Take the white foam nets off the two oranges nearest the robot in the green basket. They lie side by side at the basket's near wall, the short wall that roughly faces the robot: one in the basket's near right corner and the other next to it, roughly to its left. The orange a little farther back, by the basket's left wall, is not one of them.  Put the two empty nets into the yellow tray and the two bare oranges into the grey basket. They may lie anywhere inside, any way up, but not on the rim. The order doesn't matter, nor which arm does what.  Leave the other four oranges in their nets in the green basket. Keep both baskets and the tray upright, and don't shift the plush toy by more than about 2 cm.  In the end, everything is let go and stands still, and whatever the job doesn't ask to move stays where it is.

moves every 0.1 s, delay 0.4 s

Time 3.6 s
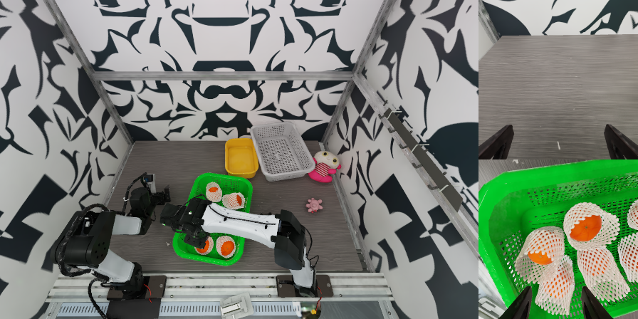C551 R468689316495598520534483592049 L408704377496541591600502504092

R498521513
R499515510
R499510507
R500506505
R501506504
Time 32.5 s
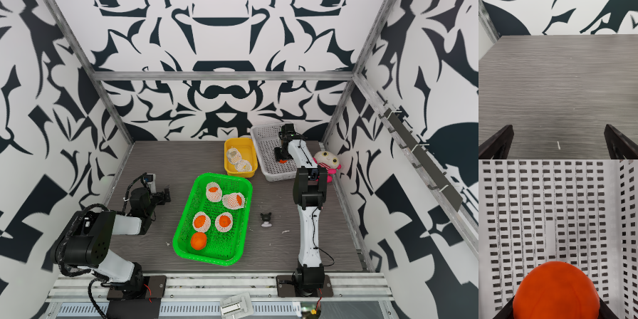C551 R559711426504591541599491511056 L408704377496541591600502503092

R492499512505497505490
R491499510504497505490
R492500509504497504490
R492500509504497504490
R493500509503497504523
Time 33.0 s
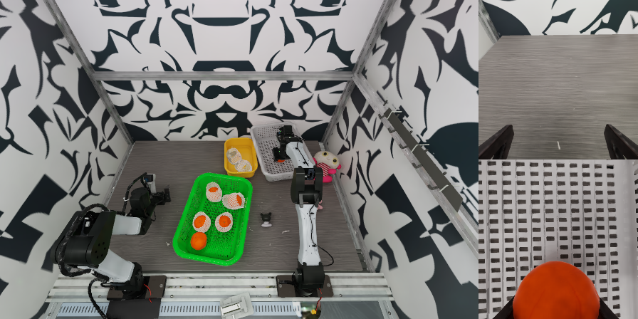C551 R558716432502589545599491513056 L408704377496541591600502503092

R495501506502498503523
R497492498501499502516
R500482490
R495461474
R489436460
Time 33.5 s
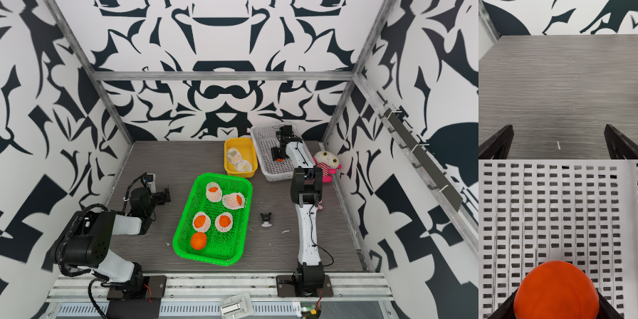C551 R557716434499588547599494515069 L408704377496541591600502503092

R477413452504501500500
R466405448505501500500
R453428438502503501500
R449457428497506502500
R450486421492510503500
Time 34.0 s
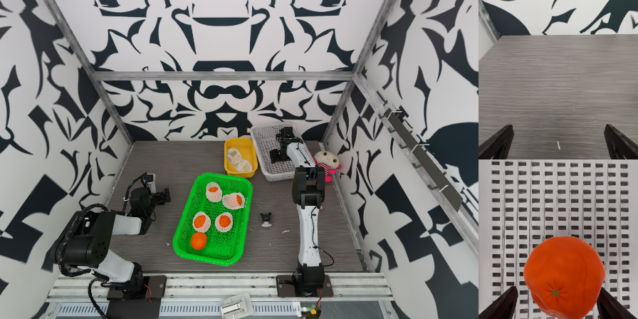C551 R555712426497590544599496516078 L408704377496541591600502503092

R453497421491513504500
R454498423492514504500
R455494425494515505500
R455492426496516505500
R456492426496517505500
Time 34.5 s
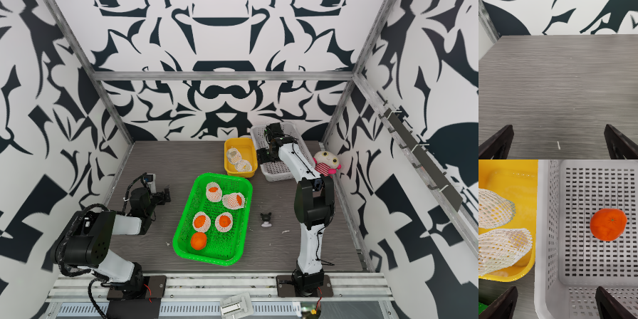C551 R533689403492588546598500518078 L408704377496541591600502503092

R458494426495517505500
R460496427495517505500
R462497427495518504500
R462497427495518504500
R463497428495519503500
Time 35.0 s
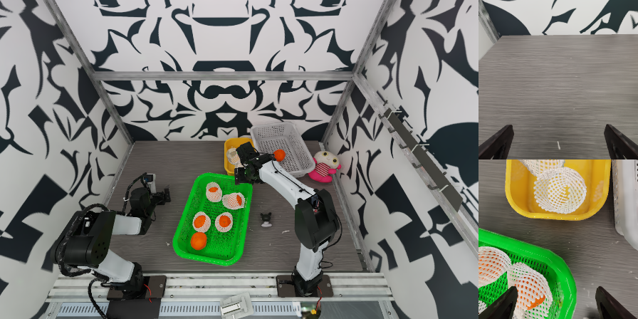C551 R507690374488591539599509510078 L408704377496541591600502503092

R465497430495519503500
R465496433496519503500
R462497437496519503500
R467500445497518502500
R473502452497517501500
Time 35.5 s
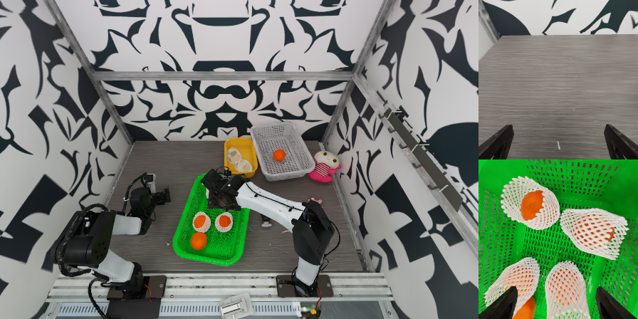C551 R483690344484593532599517500078 L408704377496541591600502503092

R486500468499516499500
R493498479501514498500
R504497492502511497500
R511498500503508496500
R515498504503506495500
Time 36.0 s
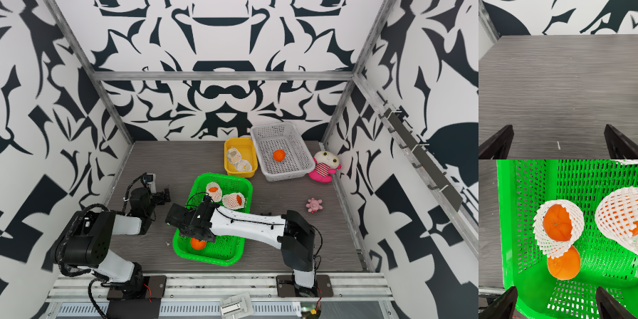C551 R462690318480594527596524487078 L408704377496541591600502503092

R515498505504505495500
R514498505504504495500
R514498505504503495500
R512498504503502496500
R508498502502501497500
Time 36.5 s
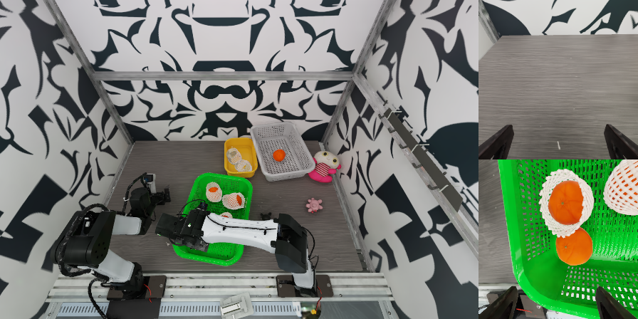C551 R459690313480594526594526480078 L408704377496541591600502503092

R505498501
R503497500
R500497499
R499497499
R499497499
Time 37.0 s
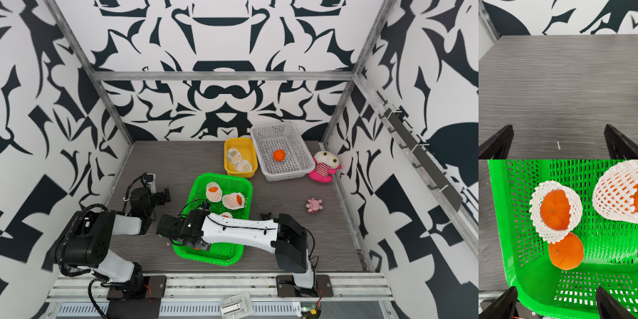C551 R462691314485594530595522478078 L408704377496541591600502503092

R499497499
R499497499
R499497499
R499497499
R499498499
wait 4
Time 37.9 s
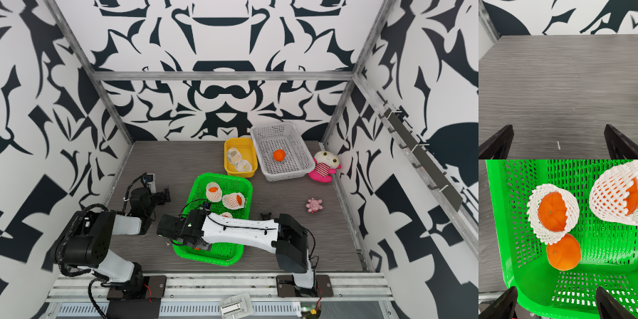C551 R462690315486594530595522477078 L408704377496541591600502503092

R499509500
R498517500
R498534500
R498547501
R495549504
R491546507
R488544511
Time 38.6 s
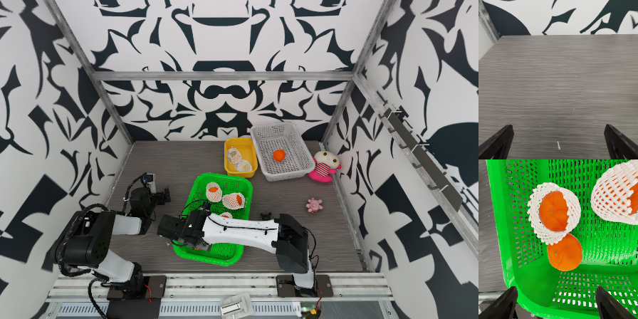C551 R462692315485594530595523478078 L408704377496541591600502503092

R489547512
R493543512
R495538511
R498528507
R500521504
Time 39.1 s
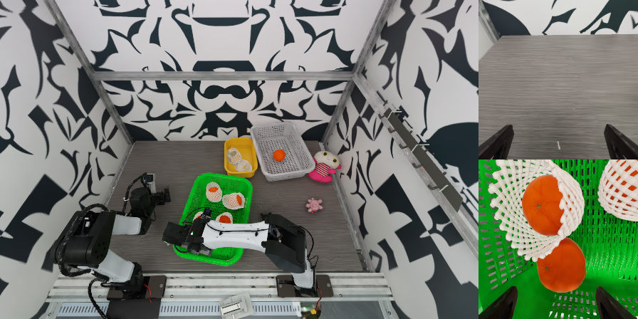C551 R461705315483594531594524478078 L408704377496541591600502503092

R502519502499499497500
R504518501498499497500
R505519501498499496500
R505519501498499496500
R505516501499500496500
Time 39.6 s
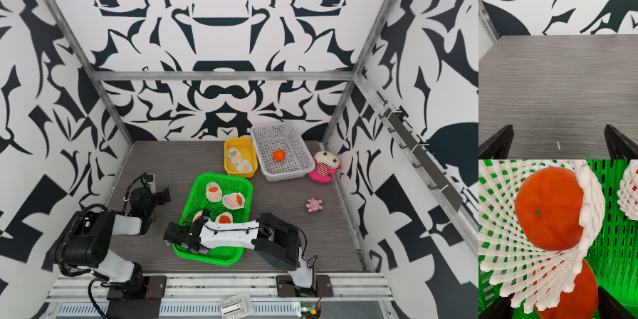C551 R458712318482593531594526478078 L408704377496541591600502503092

R504511500
R502504500499500499468
R500501500500500500468
R500501500500500500483
R500501500500500500491
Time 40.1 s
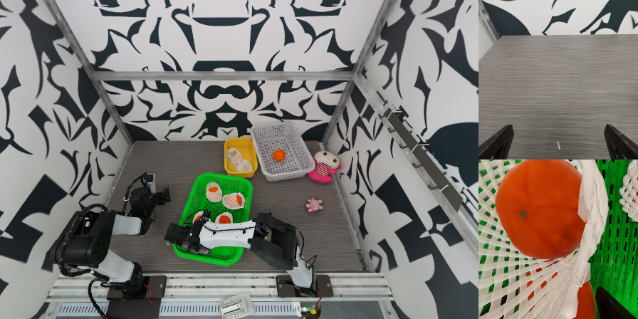C551 R459716318484594530595523478078 L408704377496541591600502503092

R502493498500500500491
R503486495500500500491
R507467492
R511449489
R516428500
R517414510501501503490
R519419517501501503490
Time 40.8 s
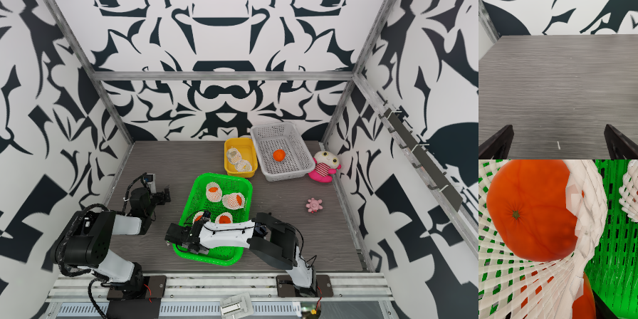C551 R459716318484594530595523478055 L408704377496541591600502503092

R523432520
R523454513
R519466506
R512475500
R507478498
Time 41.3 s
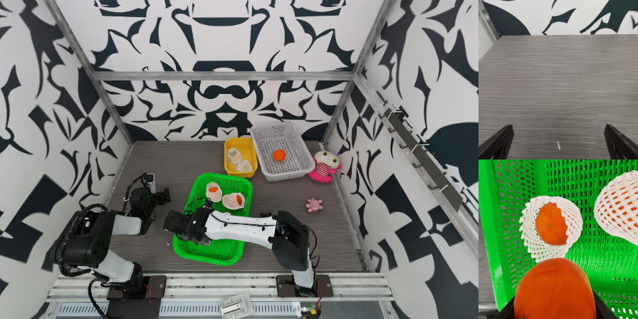C551 R463694321483594530594524477055 L408704377496541591600502503092

R503479497501499503490
R501479498501499504490
R501478499501499504490
R501479499501499505490
R500480499502500504490
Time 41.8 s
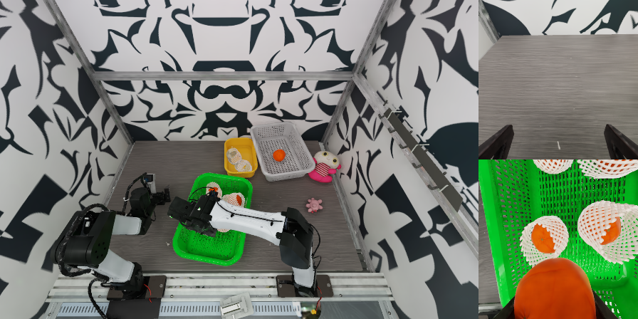C551 R468689324488595529595519477055 L408704377496541591600502503092

R500487499501500503490
R499496500
R500503501
R500504500
R500504500
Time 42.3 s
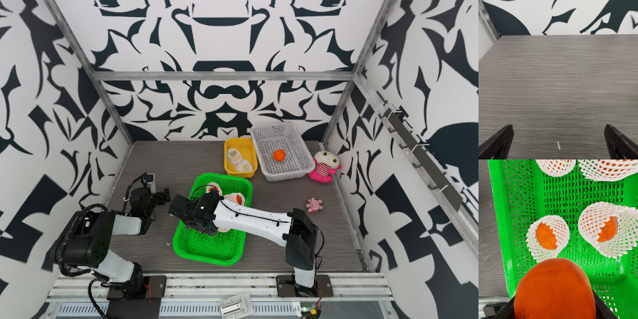C551 R469684324485594530595523478055 L408704377496541591600502503092

R500503500
R500503500
R500503500
R500503500
R500503500
R500503500
R500503500
R500503501
R500503500
R500503500
R500503500
R500502500
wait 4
